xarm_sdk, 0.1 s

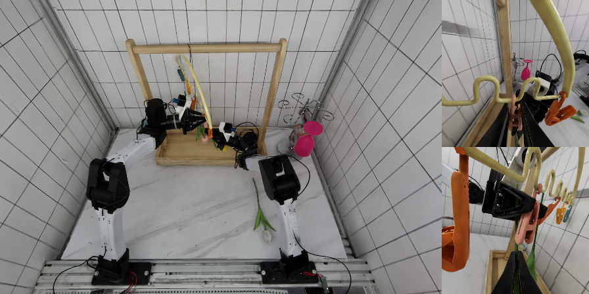R 487 -2 248, 26 93 26, 90 -33 28, 3. L 489 10 322, 18 -98 1, -98 -18 -2, 18. Camera -134 -53 879, 64 0 -76, -1 -100 0
right.set_servo_cartesian([487.0, -1.7, 248.5, 47.3, -67.4, -155.1])
right.set_gripper_position(32)
left.set_servo_cartesian([488.6, 10.4, 321.9, -58.6, -88.9, 158.8])
left.set_gripper_position(167)

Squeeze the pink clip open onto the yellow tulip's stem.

right.set_servo_cartesian([488.2, -11.7, 250.5, 47.5, -66.8, -155.1])
right.set_gripper_position(0)
left.set_servo_cartesian([491.7, 10.1, 314.2, -110.9, -88.3, 212.6])
left.set_gripper_position(120)
